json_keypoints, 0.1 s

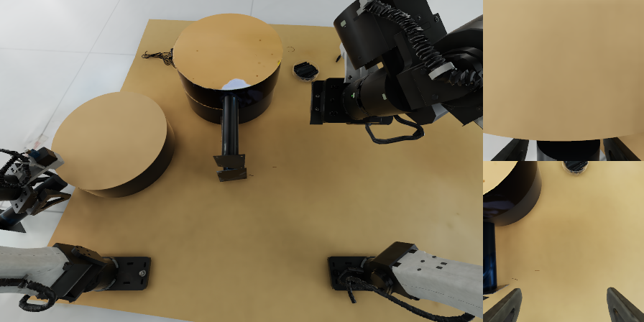R 288 -187 242, 51 -1 -86, -2 -100 1, 80. L 204 476 36, 31 -30 -90, -73 -68 -2, 71. Camera 31 -14 572, 41 1 -91, 0 -100 -1
{"right": {"points": [226.7, -185.6, 345.3, 289.5, -137.5, 242.2, 287.5, -237.3, 242.7]}, "left": {"points": [166.9, 512.1, 144.0, 170.5, 444.5, 34.9, 237.3, 506.9, 36.7]}}

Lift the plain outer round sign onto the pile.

{"right": {"points": [226.7, -185.6, 345.4, 289.4, -137.4, 242.2, 287.5, -237.4, 242.8]}, "left": {"points": [169.1, 509.5, 131.4, 173.2, 442.4, 23.5, 235.0, 499.2, 23.2]}}
